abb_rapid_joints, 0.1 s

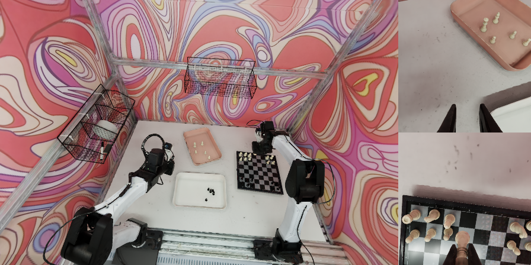R joints 5 118 97 -50 0 0, 468 -266 96, 31 3 -95, 8 -100 -1, 12. L joints -14 69 36 -8 0 1, 336 218 134, 73 -19 -66, -25 -97 0, 22. Camera -93 53 882, 65 3 -76, 7 -100 3
T_ROB_R: MoveAbsJ [5.0,118.1,96.7,-50.2,0.0,-0.2], vmax, fine, tool0;
T_ROB_R: g_MoveTo 12.1;
T_ROB_L: MoveAbsJ [-14.1,68.9,36.2,-8.1,0.3,0.6], vmax, fine, tool0;
T_ROB_L: g_MoveTo 22.5;

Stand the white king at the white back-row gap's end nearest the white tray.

T_ROB_R: MoveAbsJ [4.9,118.2,96.6,-49.9,-0.1,-0.6], vmax, fine, tool0;
T_ROB_R: g_MoveTo 8.5;
T_ROB_L: g_MoveTo 22.7;
